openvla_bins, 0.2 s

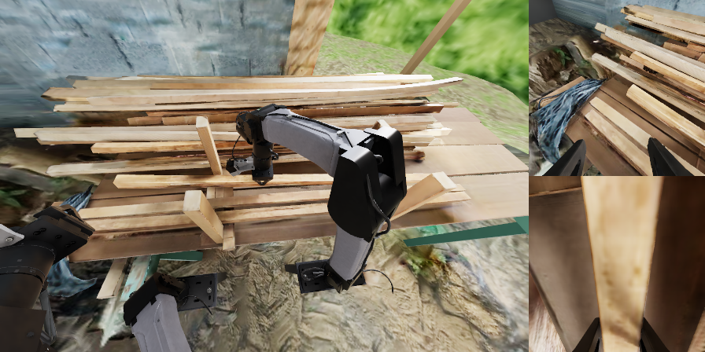R -10 10 542, -4 56 82, -6 -83 56, 35. L -380 81 257, -65 -34 69, 71 -59 38, 60. Camera 551, 5 -51 -86

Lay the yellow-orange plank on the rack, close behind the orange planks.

129 126 123 128 127 127 0 128 128 128 128 128 128 166
